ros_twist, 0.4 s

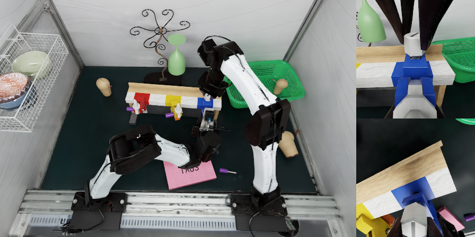R 384 -113 211, 15 6 -99, -51 -85 -13, 29. L 321 -107 147, 99 -9 -9, -9 -100 -2, 32. Camera -153 -1 861, 54 1 -84, 2 -100 0

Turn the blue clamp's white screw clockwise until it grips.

right_twist: {linear: {x: 0.000, y: 0.002, z: 0.000}, angular: {x: 0.28, y: 0.14, z: -1.84}}
right_gripper: {position: 0.024}
left_twist: {linear: {x: 0.000, y: 0.000, z: 0.002}, angular: {x: 0.00, y: 0.00, z: 0.00}}
left_gripper: {position: 0.000}
